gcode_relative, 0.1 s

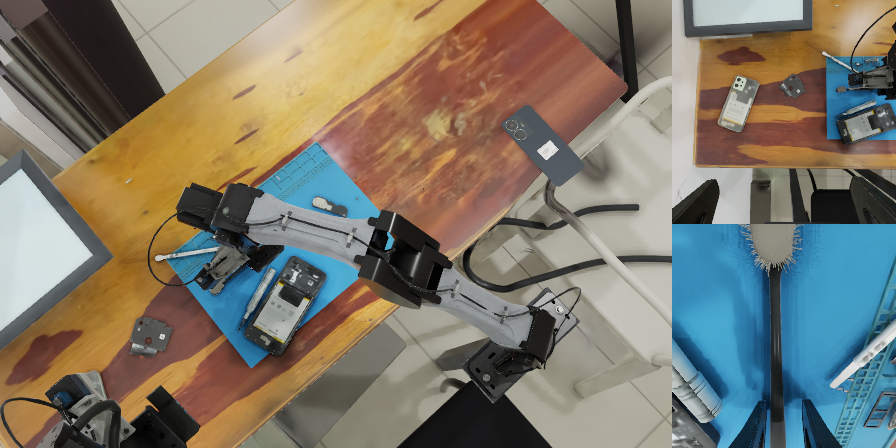R 428 14 16, 2 0 -100, 100 5 2, 27. L 276 276 326, 48 2 -87, 2 -100 -1, 92. Camera 152 61 1090, 20 -17 -97, -65 -76 0

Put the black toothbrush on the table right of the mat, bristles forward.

T1 G91 G1 X0.6 Y0.2 Z0.0 A0.0 B0.0 C0.0 S26.9
